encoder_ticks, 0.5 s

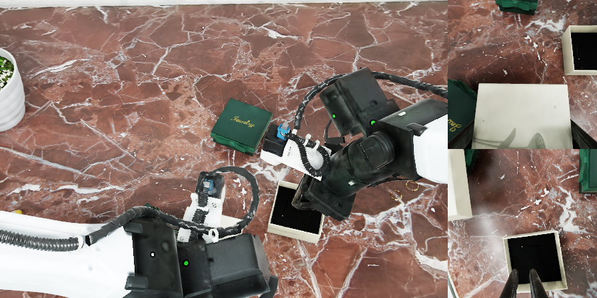R joints 27 77 43 -37 -19 -34, 215 -132 84, 11 43 -89, 91 -41 -9, 15. L joints -80 92 50 -30 -36 -60, 147 11 76, 61 -15 -78, -25 -97 -1, 88. Camera -119 -12 727, 55 0 -83, -1 -100 0
2357,2920,2536,1624,1827,1661,15,1137,3092,2613,1709,1636,1365,88

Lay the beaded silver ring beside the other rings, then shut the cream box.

2401,2927,2537,1622,1862,1584,14,1137,3092,2613,1709,1636,1365,86
